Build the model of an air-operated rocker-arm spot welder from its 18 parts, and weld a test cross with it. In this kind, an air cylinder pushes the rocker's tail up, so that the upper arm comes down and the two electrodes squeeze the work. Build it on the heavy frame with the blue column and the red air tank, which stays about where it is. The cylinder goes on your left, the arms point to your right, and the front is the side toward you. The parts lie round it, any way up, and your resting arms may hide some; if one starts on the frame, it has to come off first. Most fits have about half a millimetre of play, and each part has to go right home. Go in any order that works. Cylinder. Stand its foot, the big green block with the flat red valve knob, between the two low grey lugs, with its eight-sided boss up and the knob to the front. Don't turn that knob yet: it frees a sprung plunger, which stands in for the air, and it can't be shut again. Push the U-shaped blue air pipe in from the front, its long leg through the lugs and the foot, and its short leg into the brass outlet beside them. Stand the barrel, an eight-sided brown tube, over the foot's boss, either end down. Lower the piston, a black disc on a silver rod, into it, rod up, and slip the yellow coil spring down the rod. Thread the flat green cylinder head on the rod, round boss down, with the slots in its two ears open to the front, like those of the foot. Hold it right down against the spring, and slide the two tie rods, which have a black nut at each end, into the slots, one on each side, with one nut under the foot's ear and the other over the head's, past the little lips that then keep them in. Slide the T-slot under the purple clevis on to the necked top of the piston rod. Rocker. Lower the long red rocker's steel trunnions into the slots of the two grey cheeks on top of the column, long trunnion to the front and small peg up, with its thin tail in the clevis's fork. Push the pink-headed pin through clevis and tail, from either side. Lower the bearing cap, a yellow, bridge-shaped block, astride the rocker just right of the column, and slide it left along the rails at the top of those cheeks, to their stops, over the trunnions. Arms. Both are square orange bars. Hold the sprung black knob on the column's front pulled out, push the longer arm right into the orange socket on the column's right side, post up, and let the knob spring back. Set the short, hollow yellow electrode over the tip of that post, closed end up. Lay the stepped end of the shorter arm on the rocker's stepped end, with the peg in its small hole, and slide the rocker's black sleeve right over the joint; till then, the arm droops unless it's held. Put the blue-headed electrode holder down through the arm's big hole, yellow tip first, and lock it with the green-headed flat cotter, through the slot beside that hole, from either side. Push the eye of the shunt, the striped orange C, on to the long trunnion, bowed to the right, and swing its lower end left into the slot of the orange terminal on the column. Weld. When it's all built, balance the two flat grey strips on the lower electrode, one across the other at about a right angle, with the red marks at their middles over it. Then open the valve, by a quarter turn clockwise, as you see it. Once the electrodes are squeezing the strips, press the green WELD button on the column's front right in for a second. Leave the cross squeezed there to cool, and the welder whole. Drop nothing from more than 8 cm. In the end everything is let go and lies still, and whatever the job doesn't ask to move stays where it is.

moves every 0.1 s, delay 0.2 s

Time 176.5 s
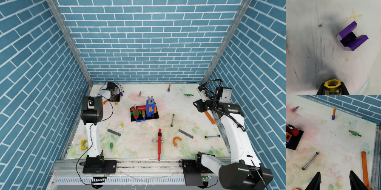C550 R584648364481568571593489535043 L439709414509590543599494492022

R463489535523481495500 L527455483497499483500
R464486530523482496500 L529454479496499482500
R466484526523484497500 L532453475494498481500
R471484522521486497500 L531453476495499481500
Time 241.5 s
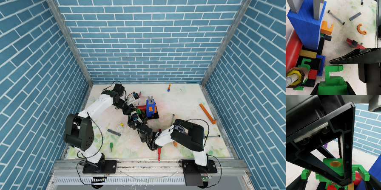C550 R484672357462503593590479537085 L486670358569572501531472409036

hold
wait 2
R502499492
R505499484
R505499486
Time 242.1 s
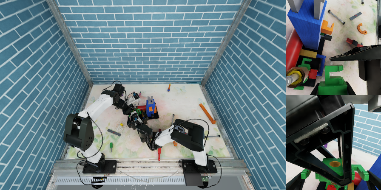C550 R484672357462503593590479537094 L486670358569572502531472409036

R505498484
R506498486
R508499486
R505498490
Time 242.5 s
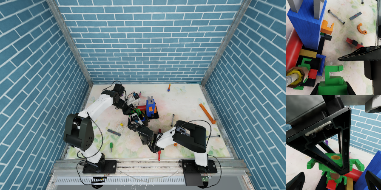C550 R485672353462504592590478538094 L486670358569572501531472409036

R504497492
R504497492
R505498490
R504497490
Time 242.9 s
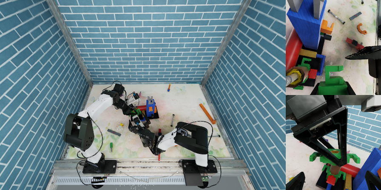C550 R487672350462504592590478538094 L486670358569573501531472409036

R505498490
R504498492
R503499495
R502498497
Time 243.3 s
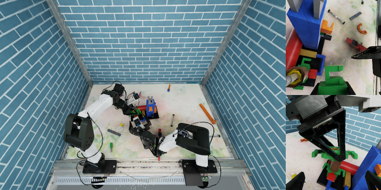C550 R488672347462504592590478538094 L486670358569573501531472409036

R501498498
R501499498
R501499498
hold
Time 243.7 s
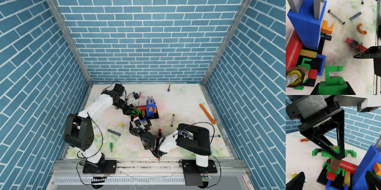C550 R488672347462504593590478538094 L486670358569572501531472409036

hold
hold
hold
hold
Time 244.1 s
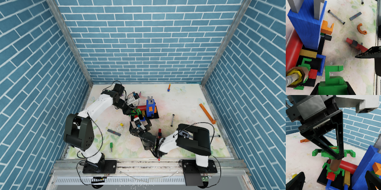C550 R489671346463503593591479537094 L486670358569572501531472409036

hold
R502505499497499497500 L495498498500503504490
R504508499494499495500 L489496496500505509490
R509504498491500495500 L486487503504508513490
R512500497490500495500 L483483508507509517490
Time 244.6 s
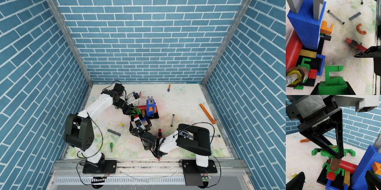C550 R489671346463504593591479537094 L486669358569573501530472409036

R516499496489500494500 L486488518511511519490
R519502495489500493500 L489497524513513520490
R524507494488501491500 L496508530514513520490
R528510493487501490500 L501514535515513518490
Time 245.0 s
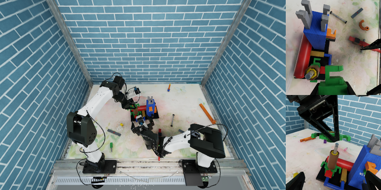C550 R493666345464510593591483538094 L485660364562579503525485404036

R521514495489500490500 L499514525511509514490
R527514493488501490500 L497516514506505510490
R533514492487501489500 L497518505501501506490
R529514493489501490500 L497515503501500504490
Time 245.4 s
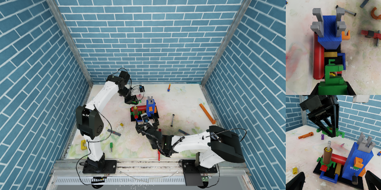C550 R500662343465518592591485538094 L487661373553585506514498401036

R533511495488501490500 L498514502500500504490
R537516496487500488500 L497513502500500504490
R531517497488500488500 L496511502500500504490
R536515503488500486500 L496511502500500504490
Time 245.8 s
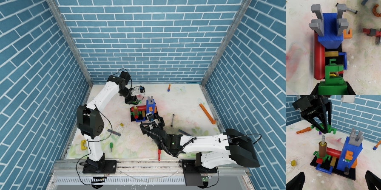C550 R508660341466527590591485538094 L487663374552585506514499401036

R537518508486499482500 L496511502500500504490
R531517508488498484500 L496510502501500504490
R530511511488498485500 L497508501501500503490
R528508515487497485500 L498504501
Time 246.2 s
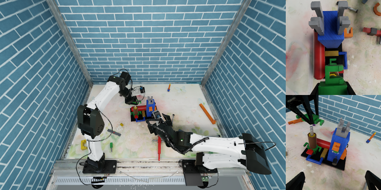C550 R520662343471537588591482537094 L487664374551586506514499401036

R527506516487497487500
R530504516486498488500
R530504514485497489500
R529504513485497490500
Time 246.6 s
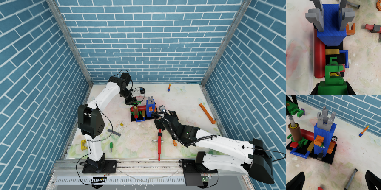C550 R532663350479550584590476537094 L486666374549587507514500401036

R532503511485497491500
R533504508484496493500
R532503506485496494500
R533501502484496496500
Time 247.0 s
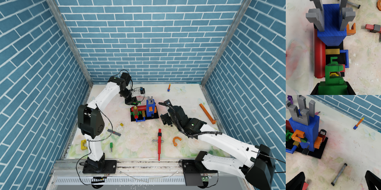C550 R542663356485559579590475536094 L486666374549587507514500401036

R534499498483495498500
R532498496484496499500
R532497491484496502500
R531496487484495504500
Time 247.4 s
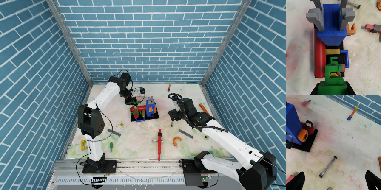C550 R555662360489569572591477535094 L486666374549587507514500401036

R529496486485496504500
R528492482486496507500
R526490478487496509500
R523490477488496510500
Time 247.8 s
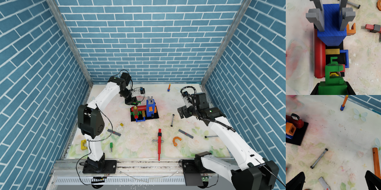C550 R569660359490576564593484533094 L486666374549587507514500401036

R520488481491498509500
R514489484494498508500
R511489487496499507500
R505493490496498505500
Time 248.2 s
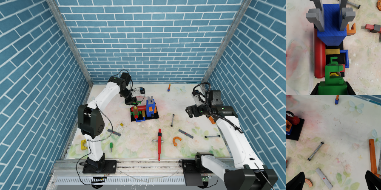C550 R580656356488579560595492530094 L486666374549587507514500401036

R503493491497499505500
R503492493498499505500
R505492494498500505500
R504492494498500504500
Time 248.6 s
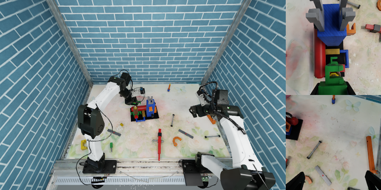C550 R584653355487579560596495527094 L486666374549587507514500401036

R502492494498499504500
R502494494498499504500
R503494495498500504500
R502495495498500504500
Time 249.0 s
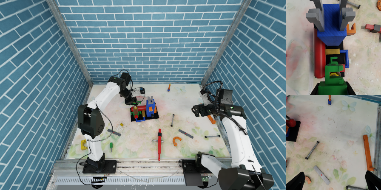C550 R587652354488578561597496523094 L486666374549587507514500401036

R499495495498499504500
R497497496498498504500
R495497496498497504500
R495497496498497503500
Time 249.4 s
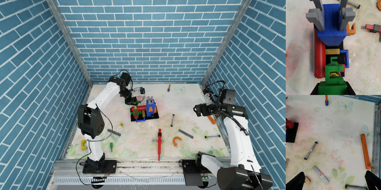C550 R589651354489578562598497521094 L486666374549587507514500401036

R495497496498497503500
R495498496497497503500
R496499497498498503500
R497501497498498502500
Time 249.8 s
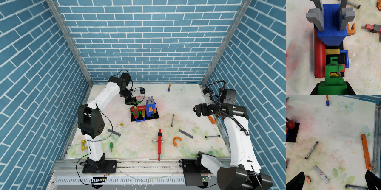C550 R589650354488578562598498522094 L486666374549587507514500401036

R498503498
R499502499
hold
hold
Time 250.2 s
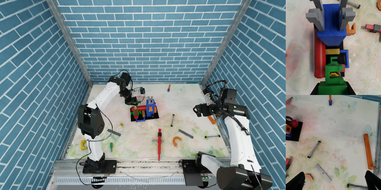C550 R588650353485578560597500523094 L486666374549587507514500401036

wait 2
L500501499
L501502499
L501504499
L501505500
L501506500
L502505501
L502504501
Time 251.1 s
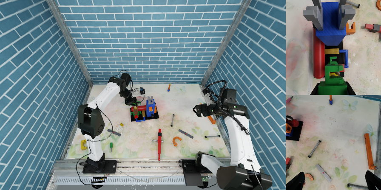C550 R588650353485579560597500524094 L486667374548587506513500401036

L502502501
L502501501
hold
hold
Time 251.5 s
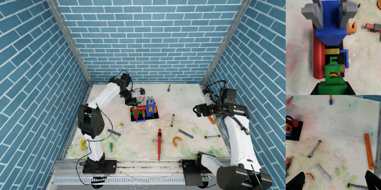C550 R588650353485579560597500524094 L486668374548587506513500401036

hold
hold
hold
hold
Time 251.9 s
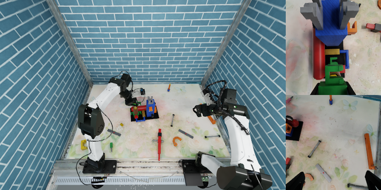C550 R588650353485579560597500524094 L487668374549587506513500401036

L500500500
L500502499
L500503499
L500504500
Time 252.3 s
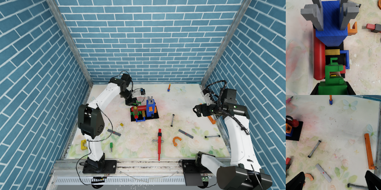C550 R588650353485579560597500524094 L487668374549587507513500401036

L500504501
L500504501
L500503501
hold
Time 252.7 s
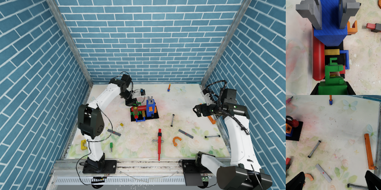C550 R588650353485579560597500524094 L487669374549587507513500401036

hold
hold
hold
hold
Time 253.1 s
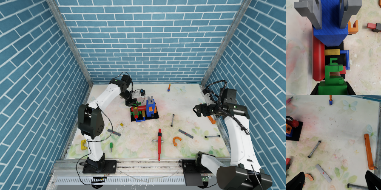C550 R588650353485578560597500524094 L487670374549587507513500401036

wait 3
L499502500
L499504500
L500506500
L500506500
L500507501
L500507501
L500506501
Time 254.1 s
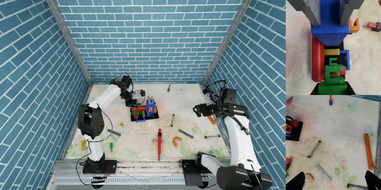C550 R588650353485579560597500524094 L487672374549587506513500401036

L500506501
L500507501
L500507501
L500507501
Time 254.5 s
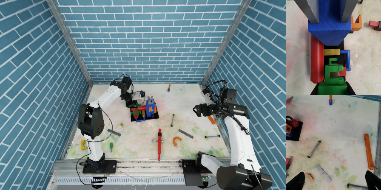C550 R588650353485579560597500524094 L487674374549587506513500401036

L500507502
L500506501
L500505501
L500505501
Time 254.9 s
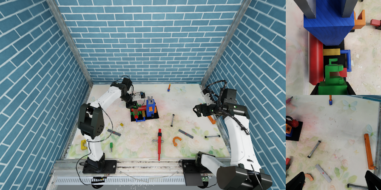C550 R588650353485579560597500524094 L487677374549587506513500401036

L499503501
hold
hold
hold
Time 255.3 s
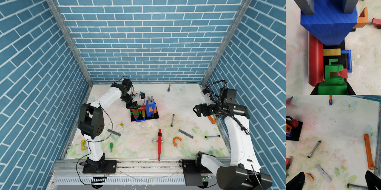C550 R588650353485579560597500524094 L487678374549587507513500401036

L499502500
L499504500
L499505500
L499506500
L499508500
L499509500
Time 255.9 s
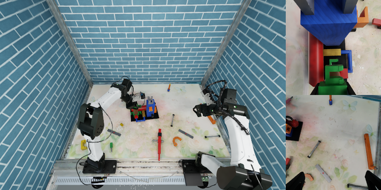C550 R588650353485579560597500524094 L487678374549587507513501401036

L499510500
L498510500
L498509500
L498509500
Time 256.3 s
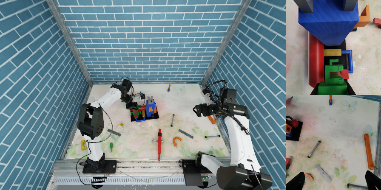C550 R588650353485579560597500524094 L487679374549587508513501401036

L499508500
L499508500
L499507500
L498507500
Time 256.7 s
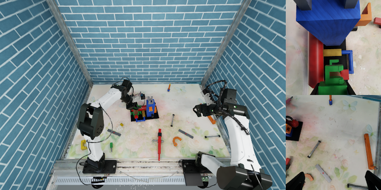C550 R588650353485579560597500524094 L487680374549587508513501401036

L499507500
L499506499
L499506499
L499506499
L499506499
L499506499
R499505502496505503460 L499506499
R498510505492510505460 L499506499
R493519511486513508460 L499506499
R488526515482515510477 L499506499
